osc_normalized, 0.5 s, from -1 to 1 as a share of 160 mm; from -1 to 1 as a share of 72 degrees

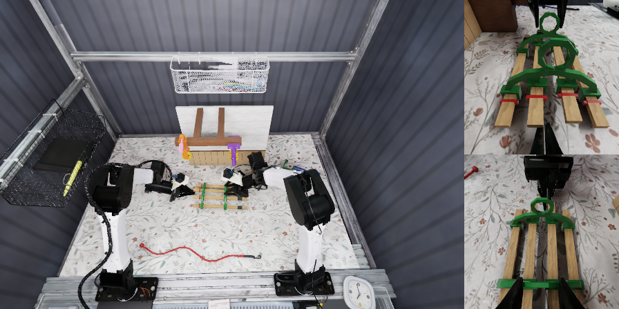R 354 -42 71, 3 83 -56, 100 -3 0, 34. L 371 117 22, -4 -92 -38, -100 4 1, 0. Camera -131 -53 891, 64 -2 -77, -2 -100 0

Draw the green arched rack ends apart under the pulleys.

[0.000, 0.000, 0.000, 0.000, 0.000, 0.000, 1.00, -0.003, 0.046, -0.008, -0.001, -0.002, 0.001, 1.00]
